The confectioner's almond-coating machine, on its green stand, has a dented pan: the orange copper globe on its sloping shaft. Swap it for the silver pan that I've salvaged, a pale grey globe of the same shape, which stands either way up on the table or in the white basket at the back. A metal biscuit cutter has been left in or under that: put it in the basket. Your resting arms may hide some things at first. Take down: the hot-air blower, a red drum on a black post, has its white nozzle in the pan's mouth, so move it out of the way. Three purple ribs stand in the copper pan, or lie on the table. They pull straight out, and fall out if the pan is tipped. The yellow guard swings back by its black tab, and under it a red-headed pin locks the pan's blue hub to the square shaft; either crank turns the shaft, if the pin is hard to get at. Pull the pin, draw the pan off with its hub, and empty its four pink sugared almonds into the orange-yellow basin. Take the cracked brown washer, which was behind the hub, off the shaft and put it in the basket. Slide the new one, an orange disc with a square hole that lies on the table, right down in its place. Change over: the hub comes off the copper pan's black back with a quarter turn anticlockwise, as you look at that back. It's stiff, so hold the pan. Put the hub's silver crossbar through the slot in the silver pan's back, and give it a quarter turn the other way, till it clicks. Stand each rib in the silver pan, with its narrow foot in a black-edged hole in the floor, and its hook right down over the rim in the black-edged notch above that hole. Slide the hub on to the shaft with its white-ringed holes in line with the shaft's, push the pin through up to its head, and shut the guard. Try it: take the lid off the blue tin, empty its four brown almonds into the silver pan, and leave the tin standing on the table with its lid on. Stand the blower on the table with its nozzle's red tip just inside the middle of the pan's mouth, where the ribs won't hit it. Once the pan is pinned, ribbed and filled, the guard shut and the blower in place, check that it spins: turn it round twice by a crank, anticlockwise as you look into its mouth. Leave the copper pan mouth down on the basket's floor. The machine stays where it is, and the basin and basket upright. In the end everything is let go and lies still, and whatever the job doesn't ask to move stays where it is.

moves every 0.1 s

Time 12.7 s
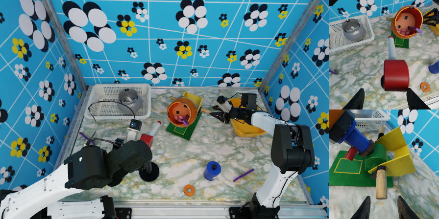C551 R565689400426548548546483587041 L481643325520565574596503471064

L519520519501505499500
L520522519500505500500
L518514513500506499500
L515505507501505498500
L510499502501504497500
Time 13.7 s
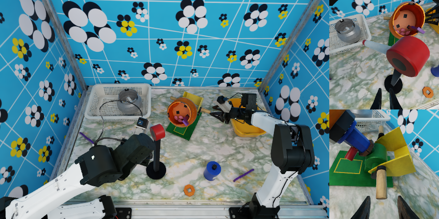C551 R565689400426548548546483587041 L485649330522565573595504469007

L504500500500501498486
L504500500
L504500500
L504500500
L504481502502501497500
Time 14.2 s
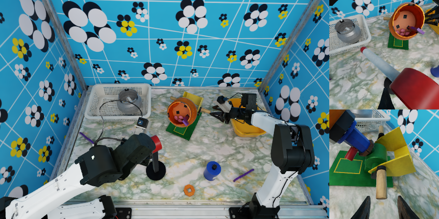C551 R565689400426548548546483587041 L485649330522565573595503469000

L504462504505501496500
L484448506506498494500
L462447507506495493500
L448467503503493498500
L449483497500496501500
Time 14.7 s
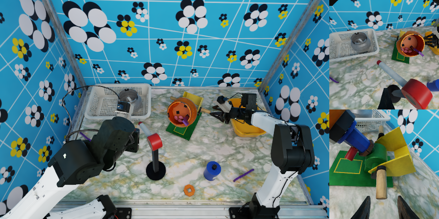C551 R565689400426548548546483587041 L474630334520555581598494479000

L457495494498499504500
L472500494497501504500
L477500494497502505500
L474499493498502505500
L463496493499497505500
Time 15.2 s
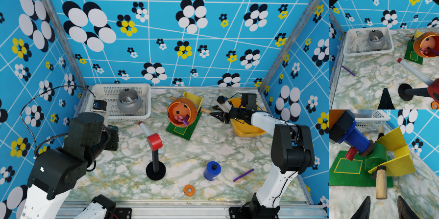C551 R565689400426548548546483587041 L456630334508558581600498492000

L475495492500501503500
L480496492500503504500
L478499493499503505500
L469499492499499505500
L481497493500503505500
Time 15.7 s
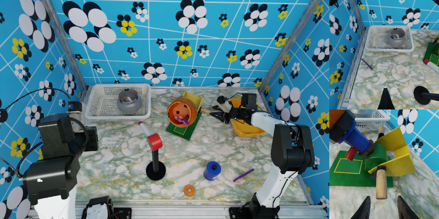C551 R565689400426548548546483587041 L438630331490559580599503510000

L485497494500505504500
L483499495499505504500
L471500494499500503500
L481501497499503502500
L484501497500505502500
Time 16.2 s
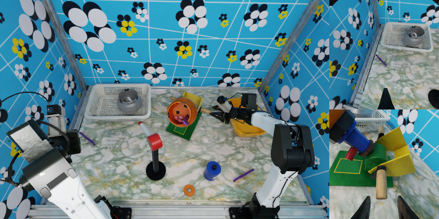C551 R565689400426548548546483587041 L424631328479561576598508520000

L482500496502505502500
L472499492502501501500
L481498496502503501500
L483502498503505500500
L481505496504504499500
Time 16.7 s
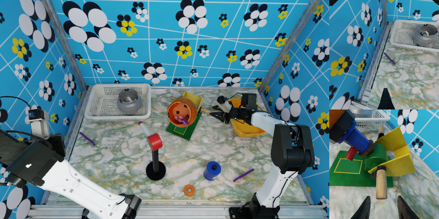C551 R565689400426548548546483587041 L411632324473562574596509527000

L474509491504500498500
L483509496504502497500
L489515500504504498500
L492517501504505501500
L495520501504504502500
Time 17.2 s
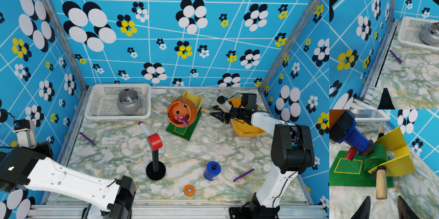C551 R565689400426548548546483587041 L402640321473563573595505531000

L498519502504504504500
L502513505505505504500
L504509506505504503500
L503502506505504502500
L503499505504503501500
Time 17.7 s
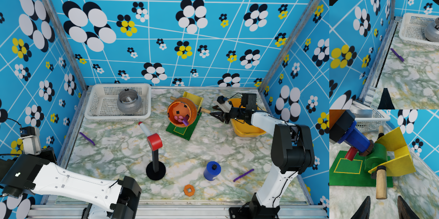C551 R565689400426548548546483587041 L401646320472562574595507530000

L504501503502502498540
L505508500500501495540
L507503494499501494540
L509499488499501494526
L511490483499501496518
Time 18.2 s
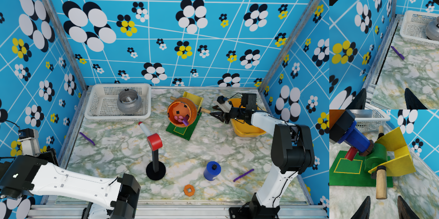C551 R565689400426548548546483587041 L401647317472564571594506533061

L513485484501503498506
L515487493502505498500
L516493501503506497500
L514496506504506497500
L511496506505505498500
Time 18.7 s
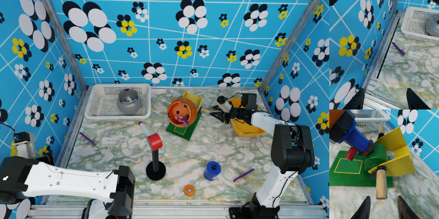C551 R565689400426548548546483587041 L402645313472566569594506532064

L509496506505503497500
L509497506505502495500
L508497505505501495500
L508497505505501496500
L508497506505502496500
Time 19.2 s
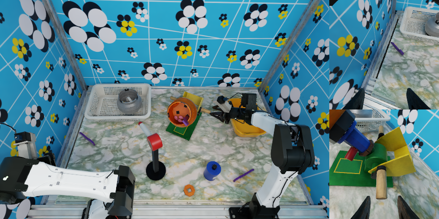C551 R565689400426548548546483587041 L403645313473566570595505532064

L507497506505502496500
L506497505505502496500
L507497505505502496500
L507496505505502497500
L507496506505501497500
L507496505505501497500
L506496505505502497500
